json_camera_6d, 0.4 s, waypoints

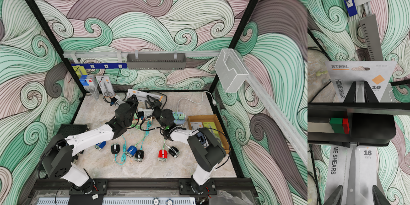R -38 -18 797, -57 -73 37, 28 -60 -75, 46. L -119 -33 790, 11 -73 67, 32 -62 -72, 12. Camera 883, -1 -64 -77
{"right": {"position": [-0.038, -0.018, 0.797], "rotation": [-0.771, 0.319, -0.551, 0.285, -0.602, -0.746], "gripper": 0.046}, "left": {"position": [-0.119, -0.033, 0.790], "rotation": [-0.942, -0.292, -0.165, 0.318, -0.617, -0.719], "gripper": 0.012}}

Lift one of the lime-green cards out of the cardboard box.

{"right": {"position": [0.083, 0.029, 0.779], "rotation": [-0.852, -0.040, -0.523, 0.316, -0.835, -0.450], "gripper": 0.046}, "left": {"position": [-0.205, -0.080, 0.793], "rotation": [-0.712, -0.532, -0.458, 0.696, -0.448, -0.562], "gripper": 0.006}}
